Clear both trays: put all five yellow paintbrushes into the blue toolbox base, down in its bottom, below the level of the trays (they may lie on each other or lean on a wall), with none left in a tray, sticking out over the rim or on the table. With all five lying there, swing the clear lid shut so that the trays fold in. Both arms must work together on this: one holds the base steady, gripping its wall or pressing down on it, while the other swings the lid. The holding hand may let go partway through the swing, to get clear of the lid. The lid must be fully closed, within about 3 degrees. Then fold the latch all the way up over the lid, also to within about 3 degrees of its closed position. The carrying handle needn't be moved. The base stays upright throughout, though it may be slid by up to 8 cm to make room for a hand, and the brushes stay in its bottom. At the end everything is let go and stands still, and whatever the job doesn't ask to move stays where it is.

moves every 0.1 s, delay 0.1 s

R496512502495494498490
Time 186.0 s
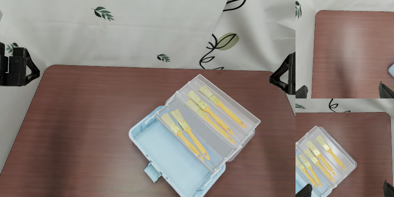C561 R570569296501587549600500498092 L433574301501589546600499499092

R492523503489488496490
R490533505485482495485
R489537504483480494490
R489535503484478493485
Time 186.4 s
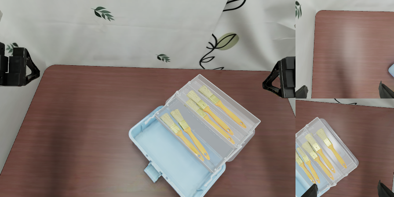C561 R568576298497592540600499509075 L433574301501589546600499499092

R489533502484478493489
R490531502485478493485
R490531502485478493489
R490530502485478494485
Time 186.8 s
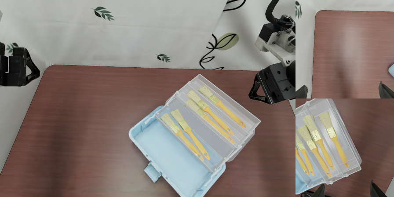C561 R563588300496598521594497533052 L433574301501589546600499499092

R490530502485478494489
R491529504486478494485
R491527505487478493489
R493525504490482494489
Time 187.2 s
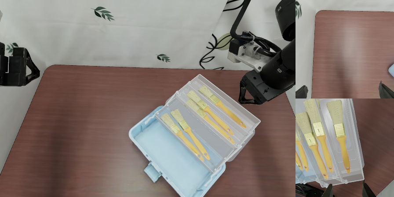C561 R560598302498600505585499553032 L433574301501589546600499499092

R496521503493487496493
R498517501495491497500
R498515501496492497500
R498512502497494498500
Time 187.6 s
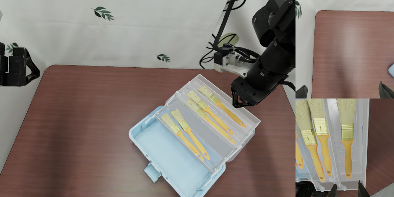C561 R559603302500600498578501562025 L433574301501589546600499499092

R499511502499496499500
R499511502
R499511501500499500500
R499510501501500500500
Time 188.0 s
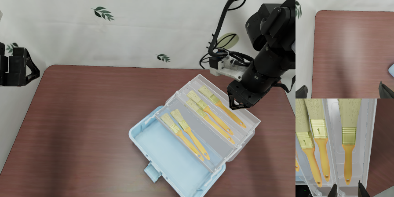C561 R558607302501600497577501564025 L433574301501589546600499499092

R499508501
R499504500
hold
R499498501
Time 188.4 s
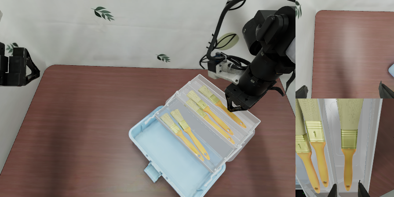C561 R558609302501600497577502564025 L433574301501589546600499499092

R499498501
R499498500
R499498500
R499498500
R500498500
R500498500
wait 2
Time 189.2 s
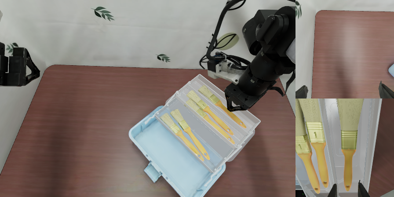C561 R558609303501600498577501564025 L433574301501589546600499499092

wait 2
R501507500
R502514499
R502518498
R502519498
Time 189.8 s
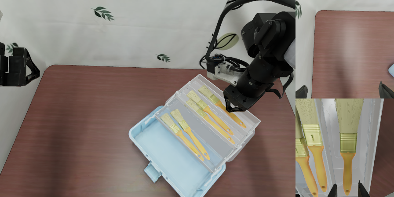C561 R558613303501600498577500564025 L433574301501589546600499499092

R502516499
R502515498
R502512498
R502510498498500500500
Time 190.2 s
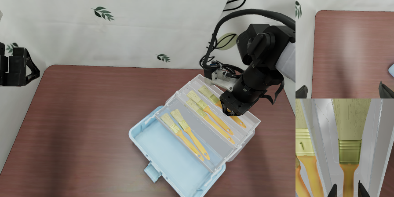C561 R558618303501600498577500564025 L433574301501589546600499499092

R501505499
R500503499499500500500
R500503499499500501475
R500503499499500501475
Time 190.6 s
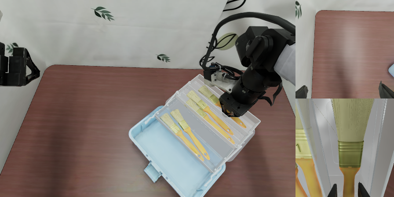C561 R558618303501600499577500564014 L433574301501589546600499499092

R500503499499500501486
R500503499499500501486
R500503499499500501486
R500495501500500501490
R500488502501500500490
R500479503
R500471504
R500466507503500500490
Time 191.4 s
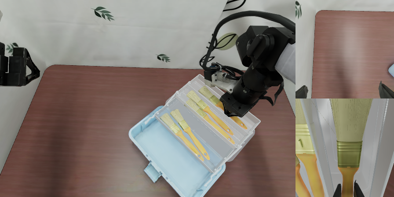C561 R558616302501600497577501564014 L433574301501589546600499499092

R500465505502500501490
R500474506
R500485507
R500492506
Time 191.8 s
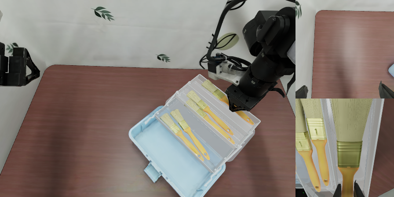C561 R558609302501600497577501564014 L433574301501589546600499499092

R500493505
R499493505
R499493505
R499495504
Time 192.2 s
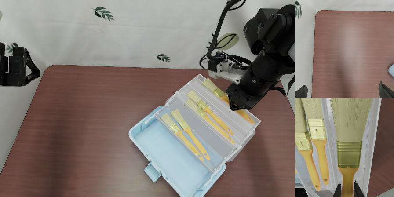C561 R558607303501600499577500564014 L433574301501589546600499499092

R499498502
hold
hold
hold
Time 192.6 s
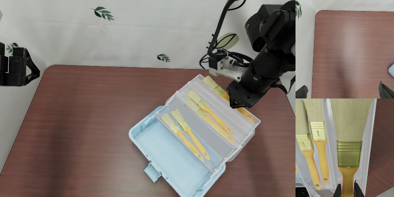C561 R558607303501600499577500564014 L433574301501589546600499499092

hold
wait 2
R490503490502501497490
R480506480504501496490
R483506478504501496490
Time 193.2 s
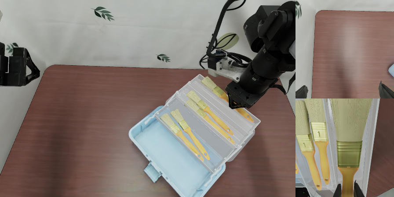C561 R556608302501600498576500565014 L433574301501589546600499499092

R483502476506502494490
R481504474507503492490
R478506471506502491490
R478505471508503491490
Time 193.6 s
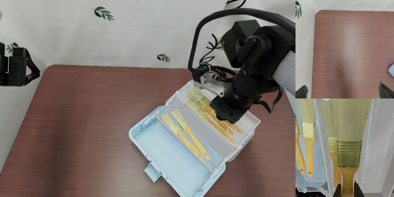C561 R547609294504600503573495568014 L433574301501589546600499499092

R479506471509504490490
R481506472508505491490
R483506473508506490490
R483506472509506490490
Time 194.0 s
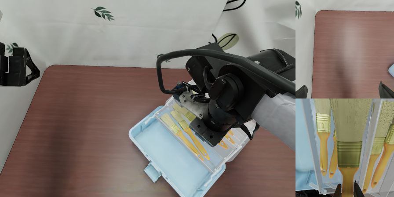C561 R535610283512599510570485570014 L433574301501589546600499499092

R485506472509506490490
R485507473509506489490
R484509474510506488490
R486510476509506488490
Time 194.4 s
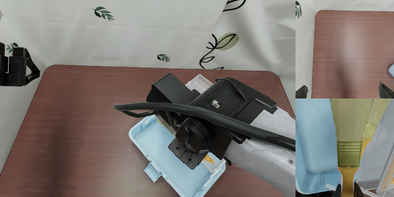C561 R526611275518597516566476571014 L433574301501589546600499499092

R488520481510507489490
R488528485512507490490
R492527490511506492490
R504531501509506495490
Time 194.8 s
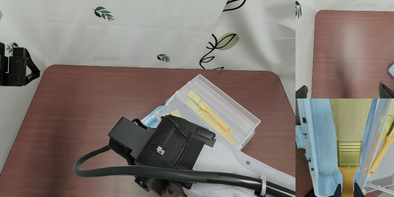C561 R518618266528593521563465570014 L433574301501589546600499499092

R516535511507505496490
R523538513505503495490
R527539514503502494490
R527540513503500494490
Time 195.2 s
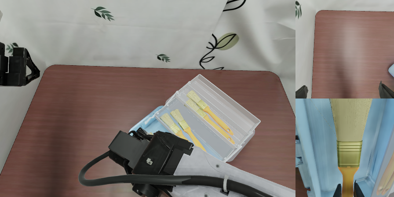C561 R519628269528593524566463565014 L433574301501589546600499499092

R526537511502499494490
R524531508501499494490
R522526507501499495490
R519518505502499495514
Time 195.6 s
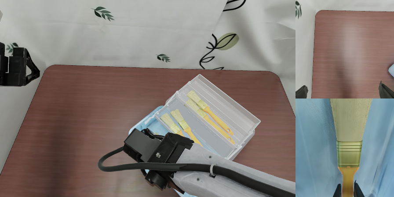C561 R523639272528593524566463565014 L433574301501589546600499499092

R517512502502499495506
R514507502502500495500
R513508501502500496500
R506497500503501498500
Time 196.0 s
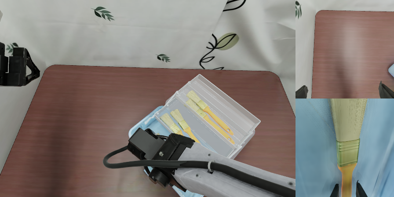C561 R524642273528593525565462566020 L433574301501589546600499499092

R499486500504501500500
R494472495504502501500
R487460493505502503500
R480448490505502505500
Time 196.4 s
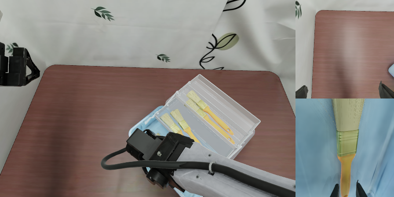C561 R524635271531592523563462567020 L433574301501589546600499499092

R478442486504503506500
R484442493503505507500
R492444502502506509500
R504459515499509513500
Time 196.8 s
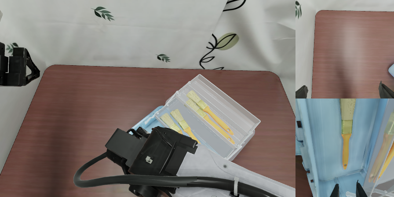C561 R519617267529593522565464567020 L433574301501589546600499499092

R512473524496511517500
R521486529492511516500
R521493529490507514500
R515497524492503512500
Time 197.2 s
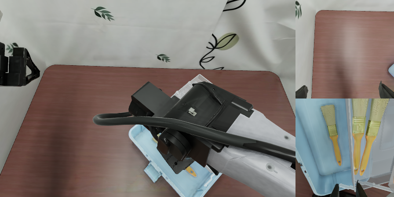C561 R525610277517598511580480556020 L433574301501589546600499499092

R512501520493501511500
R510504517493500510500
R509504517495501510500
R505503514497500508500
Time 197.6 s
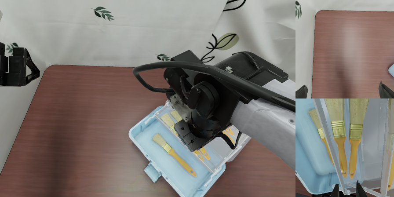C561 R530610282509600503584491554020 L433574301501589546600499499092

R503505509499499505500
R501507506
R502509504501499500500
R505512501
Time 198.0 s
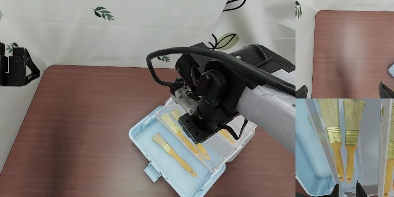C561 R531611285503600501584496554020 L433574301501589546600499499092

R507514499
R508516497499500497500
R508514497499500497500
R507512497499500497500
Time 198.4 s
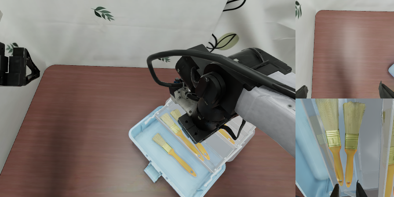C561 R531613285503600502584496555020 L433574301501589546600499499092

R507509497
R506509497
R506509498
R506508498
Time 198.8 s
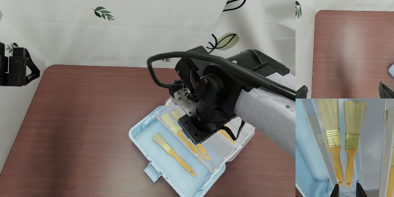C561 R531614285503600501583497555020 L433574301501589546600499499092

R506506498
R504503500
R503501500
R502500501
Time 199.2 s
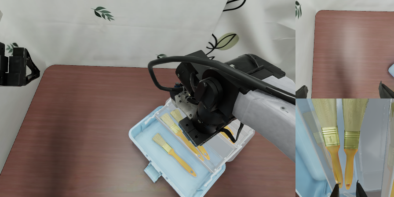C561 R532616284505600500583496555020 L433574301501589546600499499092

hold
hold
hold
hold
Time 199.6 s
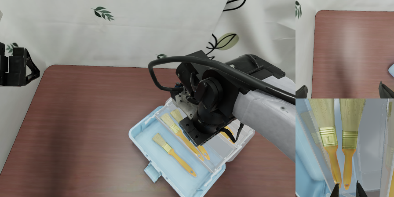C561 R533616284505600500584495555020 L433574301501589546600499499092

R500508501500503500500
R501517502501505500500
R502521501500504500500
R502521499499503499500
R501517499
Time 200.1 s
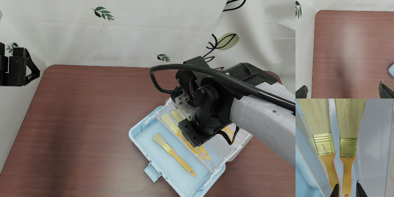C561 R533622285505600503585495553020 L433574301501589546600499499092

R501516498
R501512498
R501510498498501500500
R500507499
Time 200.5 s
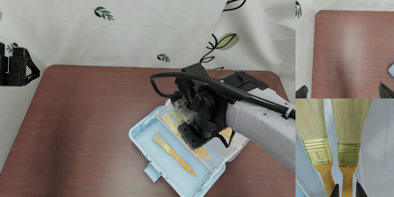C561 R533626285505600502585494553020 L433574301501589546600499499092

R500506499
R499504499498500500480
R499503499498500500480
R499503499498500500487
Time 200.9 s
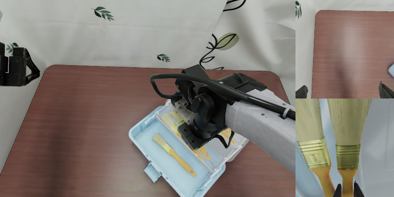C561 R533626285505600502585494553014 L433574301501589546600499499092

R499503499499500500487
R499502499499500500487
R498494501500500501490
R496485504502500501490
R494476503
R492468504504500502490
R494466504503500502490
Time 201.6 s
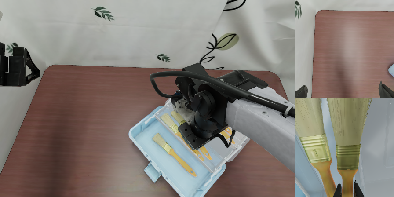C561 R534624285506600500585495553014 L433574301501589546600499499092

R497466502501500501490
R496473503
R495482506504500502490
R495488504503500502490
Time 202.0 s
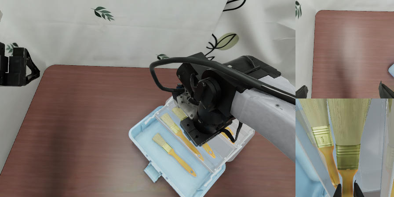C561 R534618285507600499585495553014 L433574301501589546600499499092

R496489503503500502490
R496489503503500502490
R495489503503500502490
R496491503503500502490
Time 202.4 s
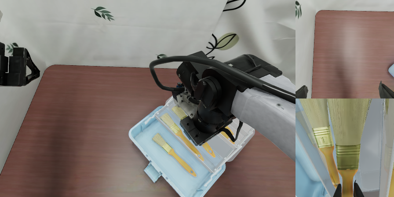C561 R533617285506600500585495553014 L433574301501589546600499499092

R498493502
R498495500
R499496500
R499497500
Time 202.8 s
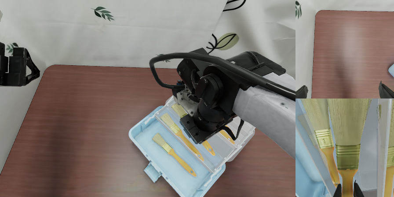C561 R533615286506600501585495552014 L433574301501589546600499499092

hold
hold
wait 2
R493503487496495502490
R486505473492490504490
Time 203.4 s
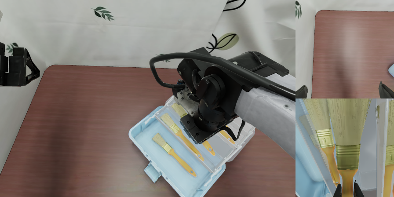C561 R533615285505600501585495553014 L433574301501589546600499499092

R477505464489487508490
R473507460488486510490
R481508469490490508490
R481517472491491508490
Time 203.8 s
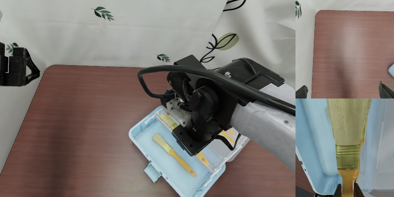C561 R524614276497600495577505563014 L433574301501589546600499499092

R480525473492491508490
R483537475492493505490
R490544479492497502490
R496547482492500499490
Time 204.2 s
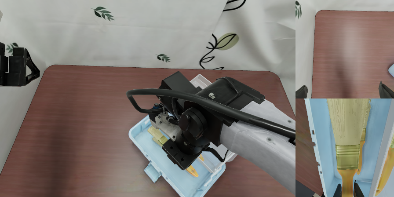C561 R518621271490599491572513568014 L433574301501589546600499499092

R499551483493501497490
R501553483493501497490
R503548483493501497490
R505540484493501497490
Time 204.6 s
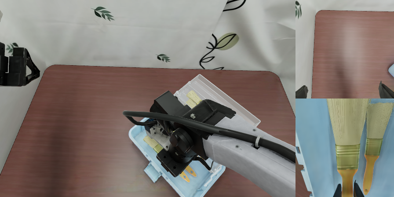C561 R516633269490599490572514568014 L433574301501589546600499499092

R505534485494501497490
R505526486495501497514
R506521487495501497510
R507521485494500497507
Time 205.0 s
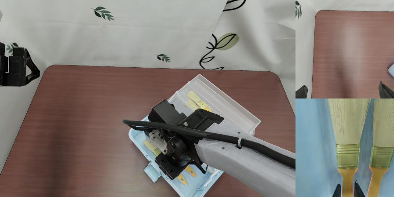C561 R516639269491599491573513567025 L433574301501589546600499499092

R507521484493499498500
R506510489494499499500
R505499495496498501500
R506485497496498501500
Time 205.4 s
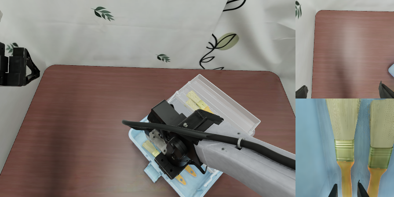C561 R516639269491599492573512567023 L433574301501589546600499499092

R505472499497498502500
R503457507500499503500
R504449510501499503500
R509451516500499502500
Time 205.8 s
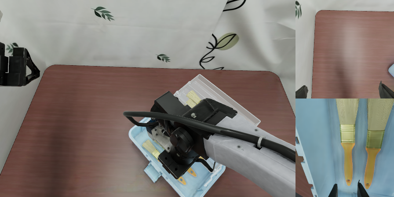C561 R518628268492599488573514567023 L433574301501589546600499499092

R513455521499499501500
R518470527499501500500
R521484531499502500500
R524495530498502499500
